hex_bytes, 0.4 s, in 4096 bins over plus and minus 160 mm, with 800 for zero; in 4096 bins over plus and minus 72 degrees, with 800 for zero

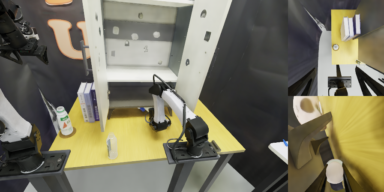R 154 649 798, 27 33 91, -27 93 -25, 31. L -452 189 535, -5 89 45, 99 -2 14, 92. Camera 683, 4 52 85, 100 -7 0

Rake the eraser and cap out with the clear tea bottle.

6D98827DB7396667B4FFF800800800800800800000
